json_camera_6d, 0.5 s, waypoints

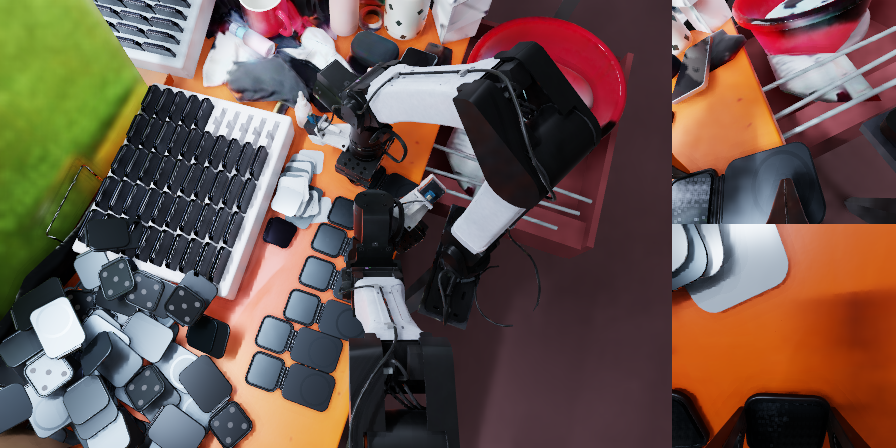R 51 -104 824, 0 30 96, 49 -83 26, 57. L 134 -43 793, 47 -53 71, 71 70 5, 0. Camera 770, 0 -29 -96
{"right": {"position": [0.051, -0.104, 0.824], "rotation": [-0.872, -0.469, 0.143, 0.490, -0.832, 0.259], "gripper": 0.057}, "left": {"position": [0.134, -0.043, 0.793], "rotation": [0.524, -0.484, -0.701, 0.712, 0.700, 0.049], "gripper": 0.000}}

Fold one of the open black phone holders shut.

{"right": {"position": [0.050, -0.108, 0.827], "rotation": [-0.876, -0.463, 0.132, 0.481, -0.834, 0.268], "gripper": 0.045}, "left": {"position": [0.136, -0.036, 0.795], "rotation": [0.522, -0.487, -0.700, 0.708, 0.705, 0.038], "gripper": 0.000}}
